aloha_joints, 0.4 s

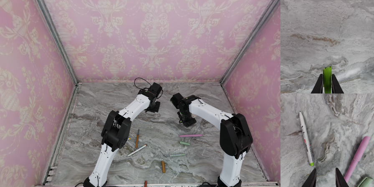R joints 26 114 87 -64 21 94, 356 -200 62, 14 -33 -93, -93 -38 0, 29. L joints -34 132 115 -50 0 -14, 451 8 66, 32 -20 -93, -34 -94 8, 13. Camera -93 111 891, 63 -3 -78, -2 -100 2
[-0.586, 2.305, 2.001, -0.878, -0.005, -0.241, 0.14, 0.451, 1.990, 1.512, -1.114, 0.369, 1.641, 0.32]

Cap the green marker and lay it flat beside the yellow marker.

[-0.588, 2.071, 1.677, -0.703, -0.055, -0.636, 0.07, 0.478, 2.059, 1.566, -1.014, 0.562, 1.464, 0.33]
